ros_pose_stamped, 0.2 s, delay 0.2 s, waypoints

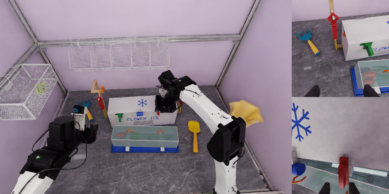R 399 -77 187, 19 33 -93, -2 -94 -34, 27. L 290 242 246, 81 -13 -57, -16 -99 0, 60. Camera -62 11 809, 67 -3 -74, -5 -100 -1
right_pose: {position: {x: 0.3990, y: -0.0765, z: 0.1868}, orientation: {x: -0.981, y: 0.024, z: -0.092, w: 0.170}}
right_gripper: {position: 0.0275}
left_pose: {position: {x: 0.2897, y: 0.2419, z: 0.2465}, orientation: {x: 0.884, y: -0.071, z: 0.461, w: 0.039}}
left_gripper: {position: 0.0600}

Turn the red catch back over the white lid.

right_pose: {position: {x: 0.3405, y: -0.0809, z: 0.2385}, orientation: {x: -0.967, y: 0.000, z: -0.192, w: 0.168}}
right_gripper: {position: 0.0283}
left_pose: {position: {x: 0.2896, y: 0.2418, z: 0.2468}, orientation: {x: 0.883, y: -0.069, z: 0.463, w: 0.036}}
left_gripper: {position: 0.0598}
